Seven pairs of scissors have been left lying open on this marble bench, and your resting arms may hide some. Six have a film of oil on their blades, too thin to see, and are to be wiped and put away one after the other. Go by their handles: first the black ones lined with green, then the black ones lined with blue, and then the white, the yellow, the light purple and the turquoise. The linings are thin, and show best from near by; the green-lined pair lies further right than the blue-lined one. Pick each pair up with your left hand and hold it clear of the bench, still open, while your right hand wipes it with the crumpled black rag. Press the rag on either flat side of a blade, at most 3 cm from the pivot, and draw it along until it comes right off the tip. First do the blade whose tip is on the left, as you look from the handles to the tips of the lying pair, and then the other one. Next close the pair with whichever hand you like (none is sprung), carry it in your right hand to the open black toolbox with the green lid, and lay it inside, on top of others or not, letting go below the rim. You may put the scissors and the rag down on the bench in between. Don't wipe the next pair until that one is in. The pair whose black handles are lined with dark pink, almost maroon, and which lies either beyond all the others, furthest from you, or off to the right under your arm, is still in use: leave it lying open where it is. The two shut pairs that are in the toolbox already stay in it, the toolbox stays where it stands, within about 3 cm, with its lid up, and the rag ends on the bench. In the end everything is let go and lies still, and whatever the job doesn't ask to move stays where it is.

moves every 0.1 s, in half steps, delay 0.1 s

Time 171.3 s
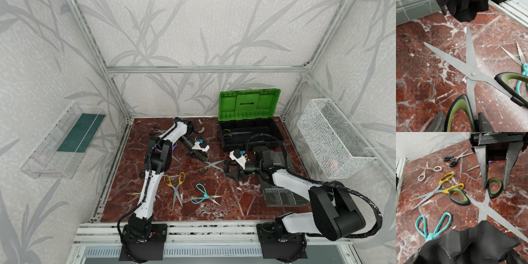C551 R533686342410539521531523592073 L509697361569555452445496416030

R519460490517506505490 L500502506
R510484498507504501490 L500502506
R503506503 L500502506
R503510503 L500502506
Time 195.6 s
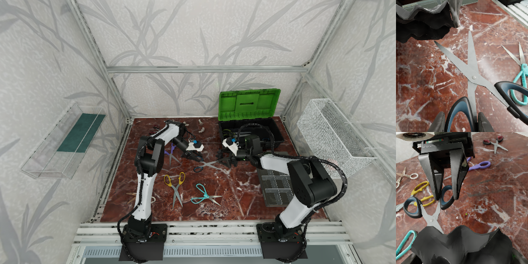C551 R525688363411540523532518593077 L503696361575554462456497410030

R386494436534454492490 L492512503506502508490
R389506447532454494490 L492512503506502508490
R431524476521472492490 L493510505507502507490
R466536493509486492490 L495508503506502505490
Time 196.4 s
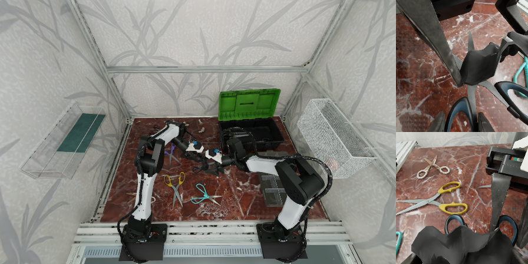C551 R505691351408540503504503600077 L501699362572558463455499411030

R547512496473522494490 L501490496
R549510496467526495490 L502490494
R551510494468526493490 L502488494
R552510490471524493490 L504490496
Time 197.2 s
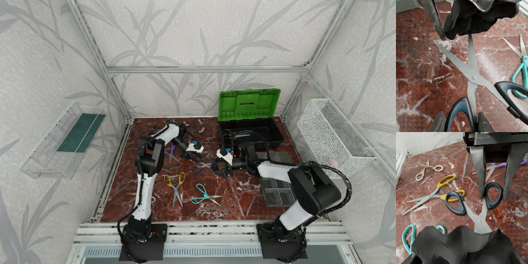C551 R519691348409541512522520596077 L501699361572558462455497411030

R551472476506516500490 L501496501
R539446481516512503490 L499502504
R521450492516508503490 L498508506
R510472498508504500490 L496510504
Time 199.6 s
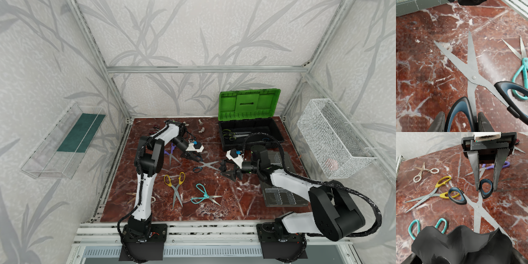C551 R528684344411539522530515594077 L502697362573557463455499411030

R526538491480512474490 L543564500507528501490
R554576484460522448490 L558598495501534501490
R584596475437538420490 L546608490490524505490
R603606466422548404490 L525598490485512505490
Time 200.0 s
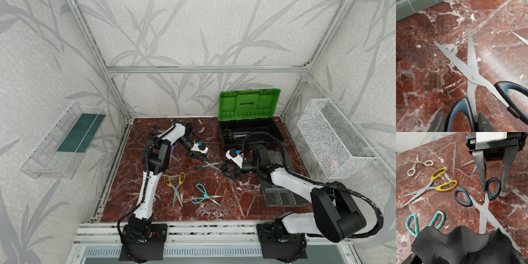C551 R531688345417551524537518591077 L509704364569559458445507417030

R593594465431548412490 L502568489483504507490
R580584464443544425490 L496544496488500505490
R578582460449542431490 L496536496490500505490
R580572467456544432490 L494538492489500503490
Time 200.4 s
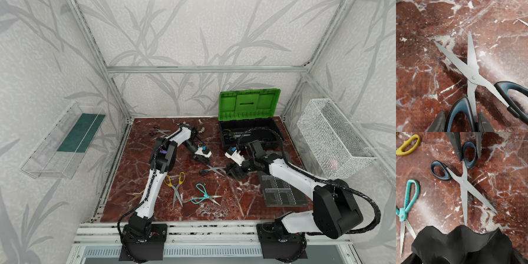C551 R542696344447582521562520576077 L513713364567558454441503419030

R584574475460554422490 L492538491488500505490
R591578476462560410490 L492534491489500503490
R570586479463550424490 L492526491490500505516
R549588482467536444490 L492522491490500505516
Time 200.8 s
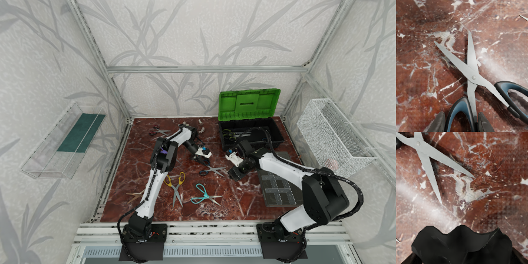C551 R549705344481597514581507558077 L513715364567558453441502419030

R533576481471520463490 L492522491492500503515
R517566481476510476490 L491522489490500505500
R513540479482504484490 L489510498499498507500
R513524479487504488490 L489492509510496509500
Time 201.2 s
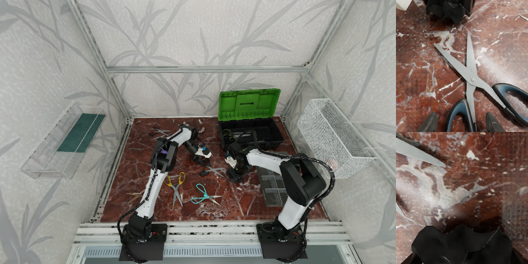C551 R552716343498600503587500550077 L512716364566558452441501419044

R513512479491504489517 L455466508517484526500
R513510479492502491517 L427438507525474541500
R514512478490502491515 L382436497526458561500
R516512476490502491500 L358442497527444572500
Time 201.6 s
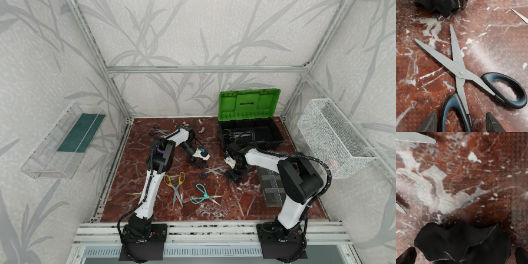C551 R551717344498600503587500549092 L505714360560567457447493416045

R498486487502494504500 L343460486524432575500
R479456497514486520500 L339476482523426577500
R447418514532464539495 L339482480525422574506
R418386529547444553495 L337480481529418569506
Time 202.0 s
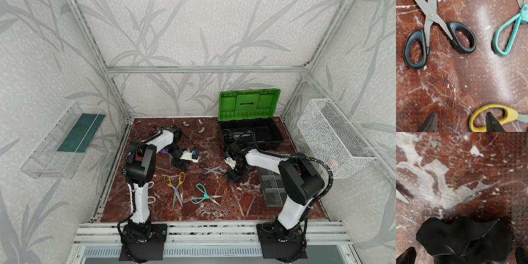C551 R551715343496600505586501551091 L480706353541588477478485404046

R386392543557416559488 L335476481536416564505
R367412547563398559491 L335474481542414561500
R367436544567394549486 L335472481547414555500
R369442542572396545490 L336470480553414552500
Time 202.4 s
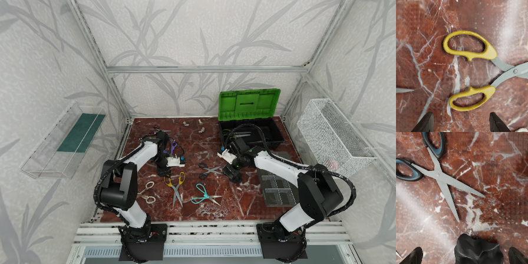C551 R537700350466591523562503578077 L455703344516599499520496402052

R404464527556420531491 L340470478556418545500
R437488514538446518500 L347470476558422541500
R465498503522468509500 L385480478545442527505
R477498498515480508500 L419488479532460518505
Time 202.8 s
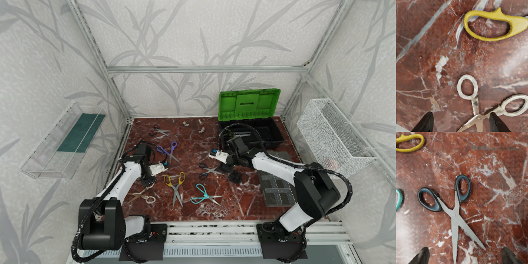C551 R525696355447580527533490594066 L432700334492598520554521419053

R483494498510486506500 L457492497523478510500
R486494498507488507500 L475492510517488507500
R487494496506490508500 L486490519516494506500
R489494498505492507500 L487490523516494506500
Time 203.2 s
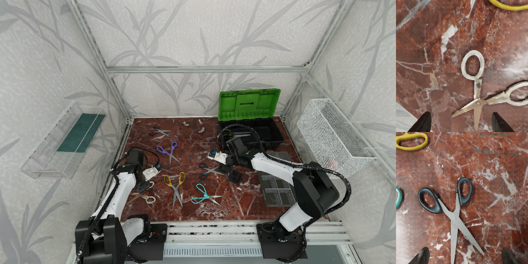C551 R523697355446580528529486595066 L426700330487596524562527426056

R490494499505494507500 L487490523516494506500
R492492500503496505500 L487490523516494506500
R494494500 L488492519513494506500
L492494515510496504500
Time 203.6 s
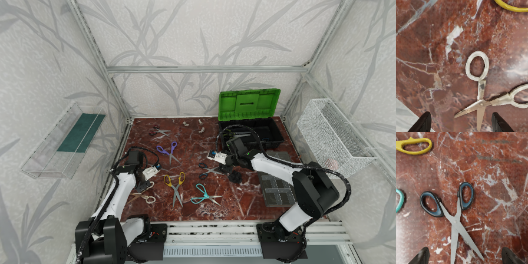C551 R522696355443578527526485595066 L425699331485595527562530428056

L495496509506498502500
L498498506
hold
hold
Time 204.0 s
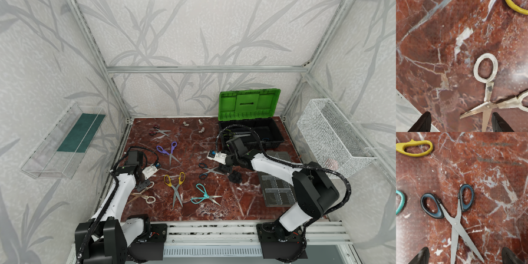C551 R522696355443577527526485596066 L424699333483594530563534430056

hold
hold
R500520500495490493500
R499540501491480489500
R496570504483466483493
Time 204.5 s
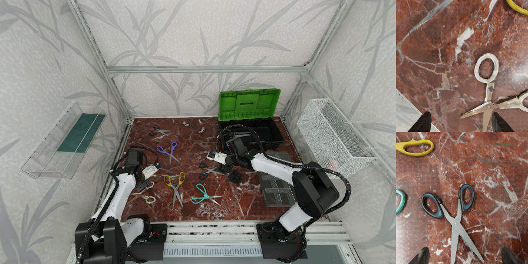C551 R521697355443578526524485596066 L424699333483594530563534430056

R492590506479456479493
R499588504478460480495
R504578496479468484500
R508560488481478488500
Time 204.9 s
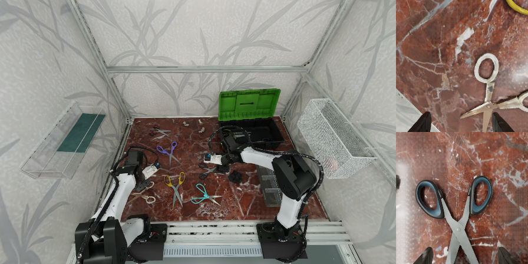C551 R519710357447585509505493600059 L424699333483594530563534430056

R506548490484488491500
R508536491487494494500
R509530490487498494500
R511534488487498494500
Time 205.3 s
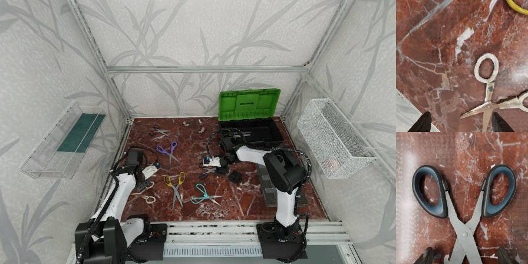C551 R519717356450587501498498600059 L424699333483594530563534430056

R515542486484500491500
R515542486484500491460
R518540486485500490460
R521540489489500488460
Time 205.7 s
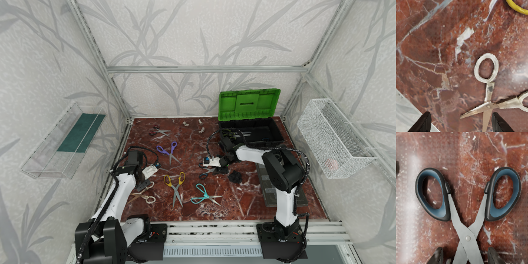C551 R518717355448586498497501600030 L424699333483594530563534430056

R522540490491502486480
R523540489491502486488
R523540489491502486489
R522540490491502486489
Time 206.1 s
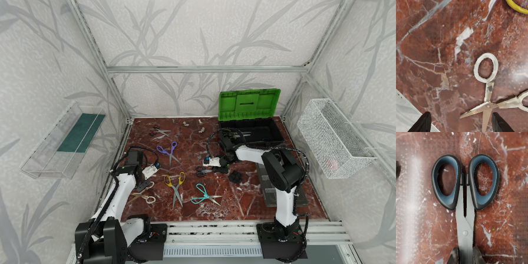C551 R518717355448585497497501600012 L424699332483594530563533430056

R522540490491502486490
R522540490492502485490
R523540489492502485490
R523540489492502485490
R523540489492502485490
R523540489492502485490
R523540489492502485490
R523540489492502485490
R525502487494506489490
R525464484497510492490
R547428486491528484490
R565392491483544477490
R581360521477570472490
R589348547471592466490
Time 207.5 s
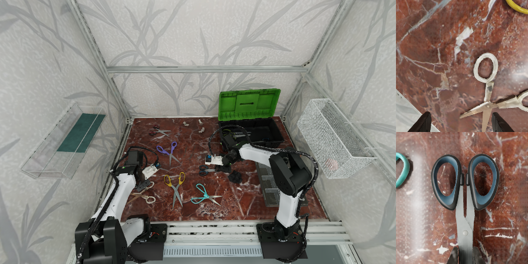C551 R524709354454589499508505600012 L424699332483594530563533430056

R599368567472612465490
R606394568471622466490
R610432563474630469490
R610458569477634472490
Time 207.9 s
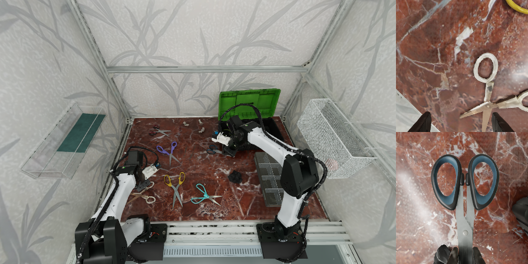C551 R535686368467593513556508582012 L424699332483594530563533430056

R609484570484636475490
R609490576493638481490
R606488586508638488490
R602482602521640495490
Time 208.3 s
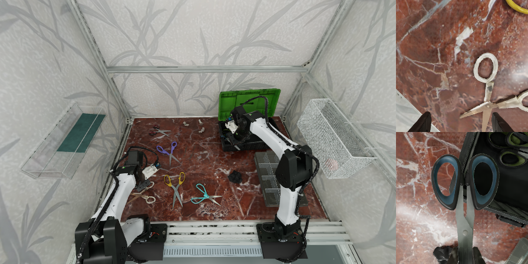C551 R549683380488597521594504533012 L424699332483594530563533430056

R601482606531638498490
R601482609540638501490
R602482605546636503490
R605480604553636504490
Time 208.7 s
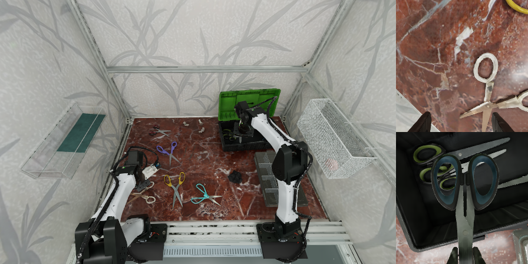C551 R562684393508594532595502470012 L424699332483594530563533430056

R608476601561634509490
R611474601569632510490
R612472597574628513490
R611468601582624514490
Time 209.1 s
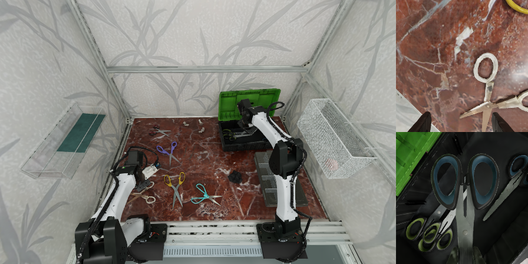C551 R575686406527587541561518422012 L424699332483594530563533430056

R603492589576612511490
R597514581569600510490
R569556548538568502490
R544582523510538495490
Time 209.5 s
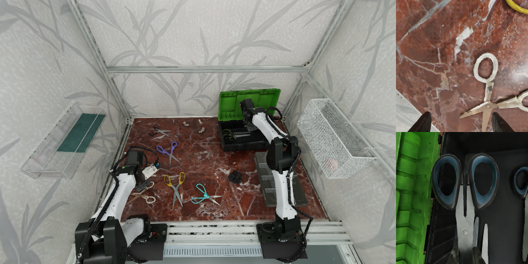C551 R587692417544577546515544411012 L424699332483594530563533430056

R526588504492518491490
R521582497485510490490
R517556502491508489490
R514534505497506492490
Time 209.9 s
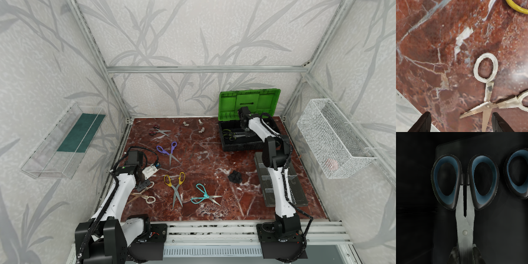C551 R589710417548580537508538408012 L424699332483594530563533430056

R514506505501506493490
R516488506504506493490
R513484506504506493490
R514486505504506493490
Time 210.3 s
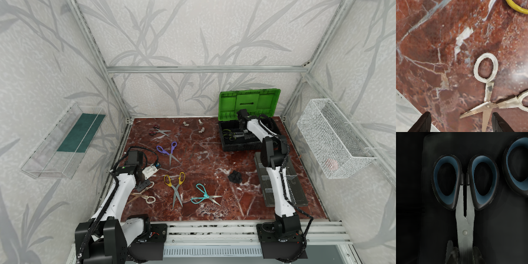C551 R589714418548581535508536407012 L424699332483594530563533430056

R514488502504506493490
R516490501501506493490
R514490502501504493490
R513490501501504493490
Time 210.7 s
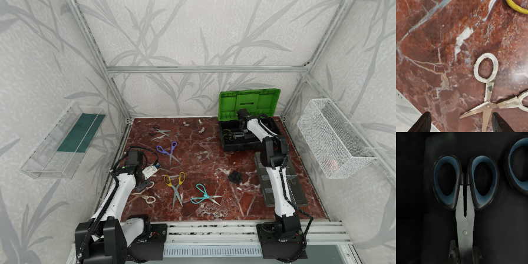C551 R589714418548580535507536407012 L424699332483594530563533430056

R513494498501504493490
R510496498
R506498500
hold
